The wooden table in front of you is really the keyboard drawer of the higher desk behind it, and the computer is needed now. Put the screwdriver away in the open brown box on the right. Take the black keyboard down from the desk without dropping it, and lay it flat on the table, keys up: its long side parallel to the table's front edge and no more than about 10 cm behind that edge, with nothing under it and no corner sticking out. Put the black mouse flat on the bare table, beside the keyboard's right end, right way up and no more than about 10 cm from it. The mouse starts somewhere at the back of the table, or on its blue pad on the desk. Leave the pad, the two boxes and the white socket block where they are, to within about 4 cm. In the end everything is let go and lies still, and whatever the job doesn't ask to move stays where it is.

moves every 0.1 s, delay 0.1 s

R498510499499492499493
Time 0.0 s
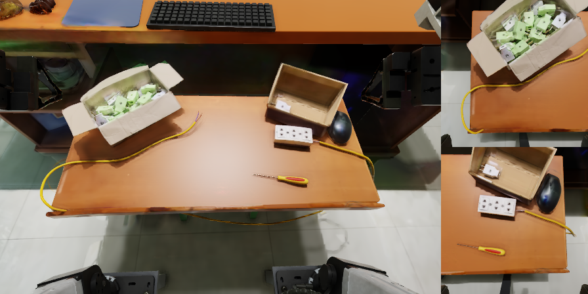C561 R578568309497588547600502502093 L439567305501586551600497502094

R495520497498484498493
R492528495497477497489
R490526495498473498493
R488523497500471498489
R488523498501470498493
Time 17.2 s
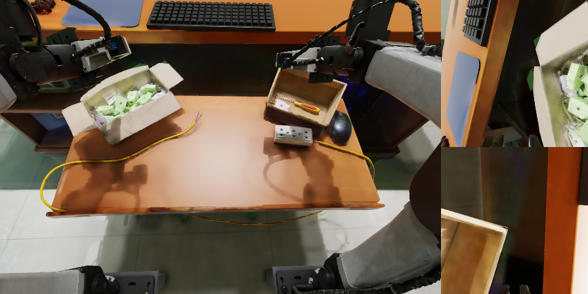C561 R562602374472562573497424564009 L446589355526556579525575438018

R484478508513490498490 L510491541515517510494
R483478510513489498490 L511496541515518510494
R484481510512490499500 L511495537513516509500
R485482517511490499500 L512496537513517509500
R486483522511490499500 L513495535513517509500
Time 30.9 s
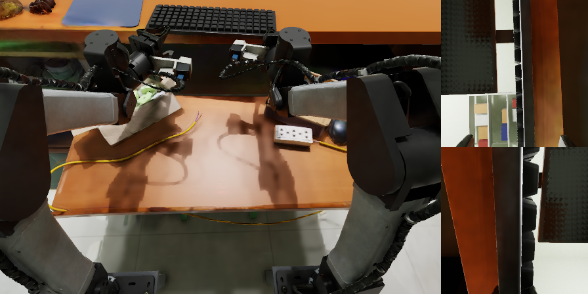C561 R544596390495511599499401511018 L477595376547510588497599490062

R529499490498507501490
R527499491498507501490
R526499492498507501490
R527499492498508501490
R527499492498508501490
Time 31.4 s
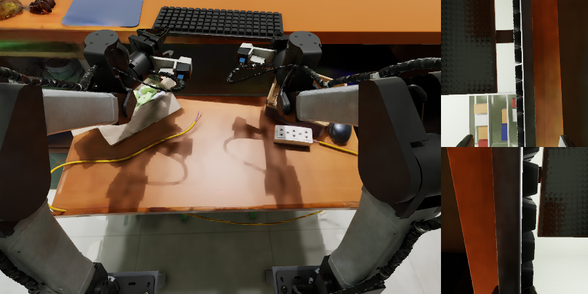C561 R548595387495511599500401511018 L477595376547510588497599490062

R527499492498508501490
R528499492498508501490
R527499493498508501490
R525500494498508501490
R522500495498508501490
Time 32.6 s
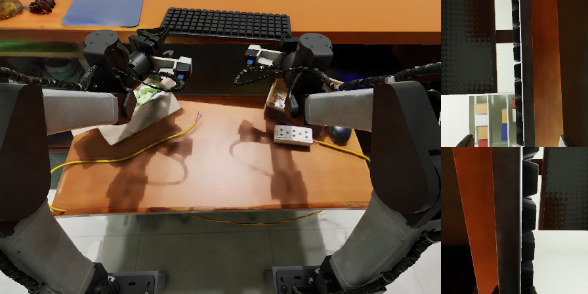C561 R553595385498512599500401512018 L477595376547510588497599490062

R511501500500505501490
R509502500500505501490
R509502500500505501490
R508502500500504501490
R506502500499503501490
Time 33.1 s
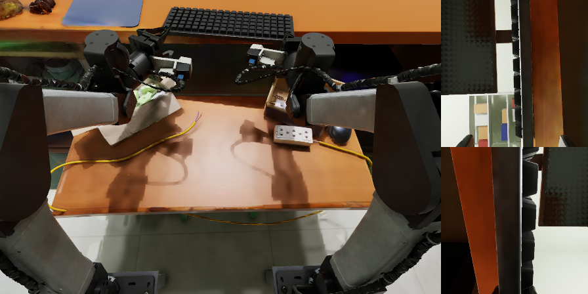C561 R554594384500512599500401512018 L477595376547510588497599490062

R504502501
R502502501
R500502501
R500502501
R500502501
R500502501
R500502501
R500502500
R500502500
R500502500
R500502500
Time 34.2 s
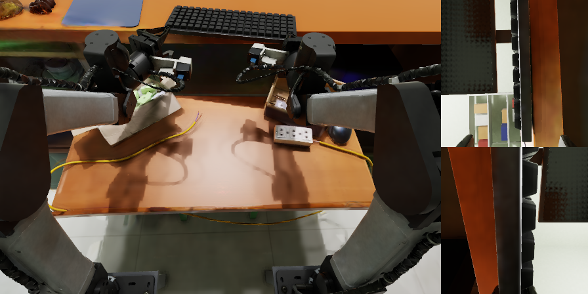C561 R555594384502512599500401512018 L477595376547510588497599490062

R500502500500500500529
R500502500500500500529
R498500501500499499523
R475494502503490496500
R461492502504484496500
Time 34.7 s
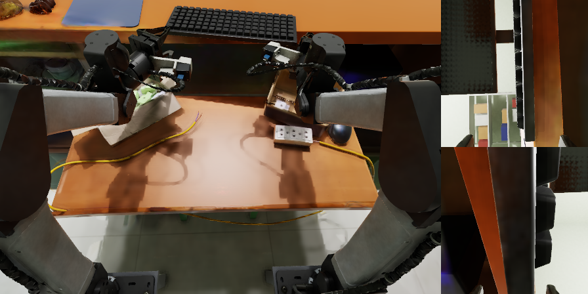C561 R567597384517517597507401516045 L477595376547510588497599490062

R462491503504484496500
R472491503504486496500
R482494502503490497500
R488496502502492498500
R492499501501494499500
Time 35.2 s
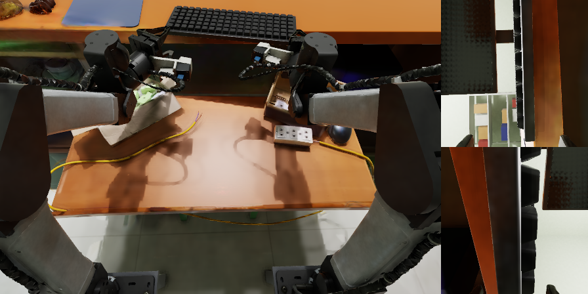C561 R559595384507513599502401513045 L477595376547510588497599490062

R494501501500496500500
R497502500
R500503500
R501503500
R502503500
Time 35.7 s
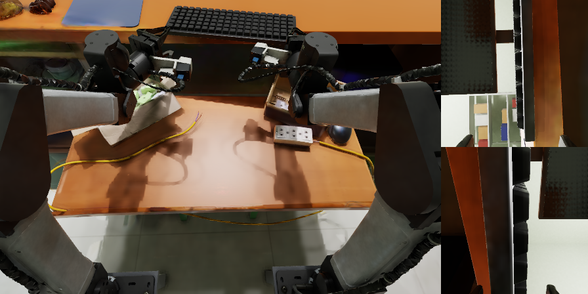C561 R557594385503512599501401512045 L477595376547510588497599490062

R502503500
R502503500
R502503500
R502503500
R502502500
R502502500
R502502500
R501502500
R501502500
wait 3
R501500485 L506500501
R501498470 L512501502
R502495464 L515501503
R513481464502504506500 L518501505
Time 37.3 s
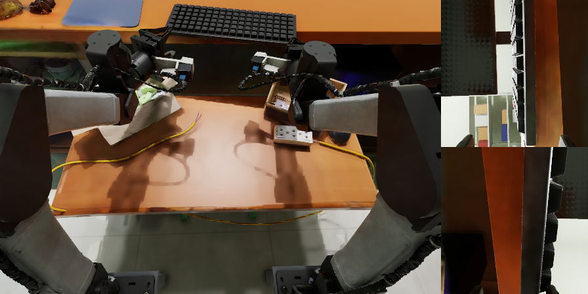C561 R558600380503518598501402518045 L479595376547511588497599490062

R522477468503507511500 L518501507
R521480476502507511500 L512500508
R528486478500508513506 L513499508
R535491479498510515506 L513498509
R533495479497509514500 L512498509
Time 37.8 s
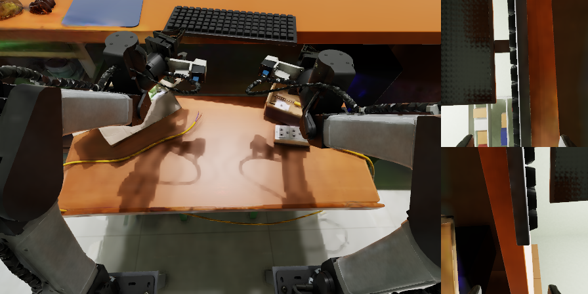C561 R564597370508519598513402518049 L487596377548511587496599490062

R534495478497509515500 L515499508
R534495477497508517500 L516500508
R529497478497507515500 L513500508
R529499476496507517508 L515500509
R527502475495507518508 L516499509500498498500
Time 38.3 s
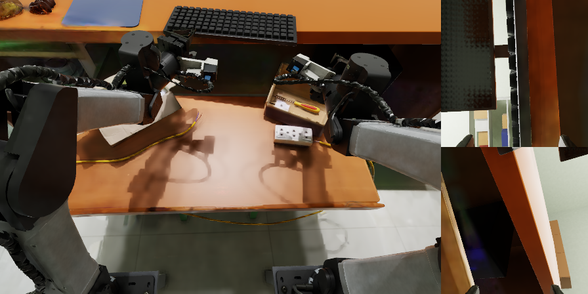C561 R580597362518526595533408519053 L493596378548511587496599490062

R519503478496505515500 L512499509
R519505479496507517500 L515499508
R515507479495507519500 L517499509
R514508478494509522506 L520499511
R515507478494510523506 L523499511
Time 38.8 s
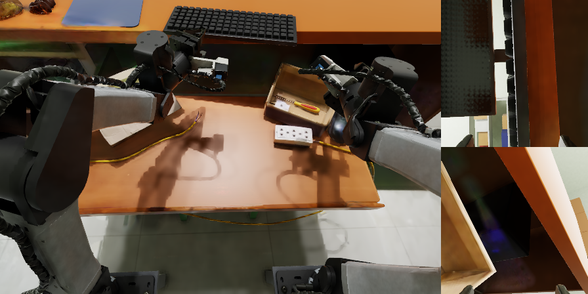C561 R591601354523538589555419520061 L501596380548510587496599490062

R512507479494511524506 L522501512
R511507481494511524500 L520502513499498498500
R510504482495511524500 L517502517499498498500
R510501483496511524500 L516502519499498498500
R509500483496511524505 L514503522
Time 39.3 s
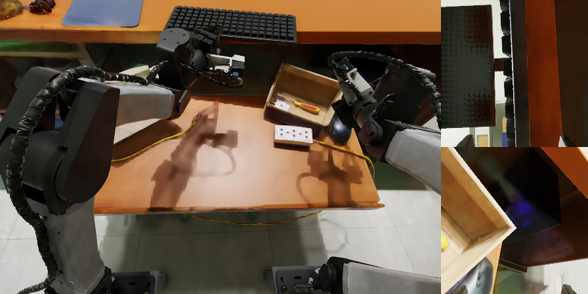C561 R598609346525555580578440517066 L510597384548510587496599491062

R508501483496512524505 L512504523
R506502483496512524506 L510505522
R505502483496511524500 L509504521
R504503484496511524500 L507503518
R504502486496511524500 L507502515
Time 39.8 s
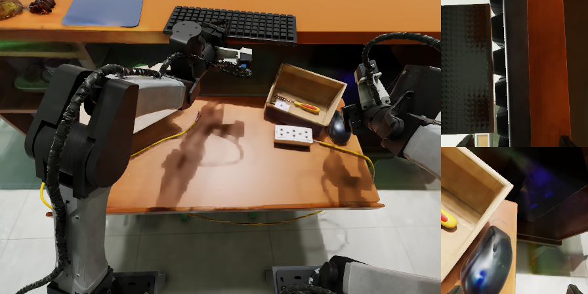C561 R603614339521568570594465505074 L514598392547510588497600491062

R502504488496511524505 L505502510
R501508489495511525505 L503502507
R500516490494510524500 L502502504
R498519490495509521500 L502501504
R497518492496507518500 L502501504
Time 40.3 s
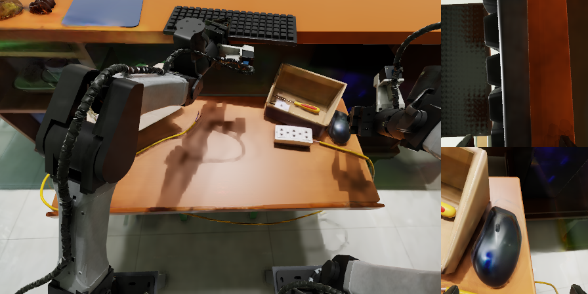C561 R605620334513578562599491490079 L515599393547511588496599490062

R496510496498504513500 L502500504
R496508498499503511500 L501500503
R496506500499503509500
R496504501500502509500
R497504502500502508500
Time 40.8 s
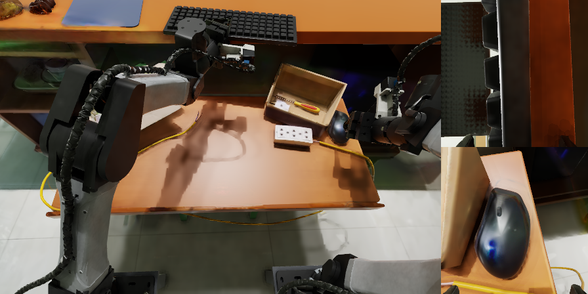C561 R605627332507582557599503483079 L515599394547510588498599489062

R498503502500502508500
R498502503500502508500
R498501503500502507500
R498497503501501505500
R498495503502500503500
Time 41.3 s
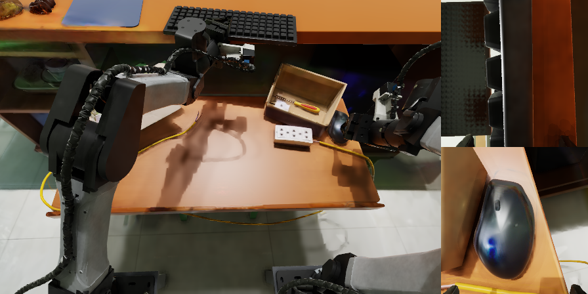C561 R604630332504583555597510479079 L515599394547510588498599489062

R498494503502499502500
R498493503502499502500
R498494503502498502500
R499494503502498501500
R499494502
